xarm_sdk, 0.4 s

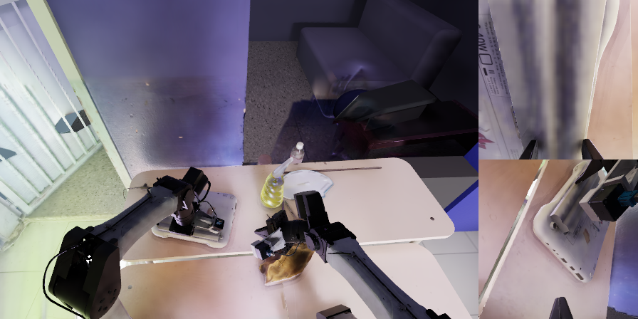R 248 -92 123, 33 72 -61, 66 29 70, 0. L 302 126 64, 14 3 -99, -96 24 -13, 36. Camera -92 -4 800, 68 -5 -73, -5 -100 2
right.set_servo_cartesian([247.8, -92.1, 122.8, 130.9, -22.3, 137.2])
right.set_gripper_position(0)
left.set_servo_cartesian([301.8, 125.8, 63.6, -172.3, 3.6, -103.3])
left.set_gripper_position(324)

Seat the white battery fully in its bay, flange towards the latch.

right.set_servo_cartesian([247.7, -92.2, 122.8, 131.0, -22.3, 137.2])
left.set_servo_cartesian([303.0, 123.7, 61.7, -174.2, 4.0, -104.4])
left.set_gripper_position(284)
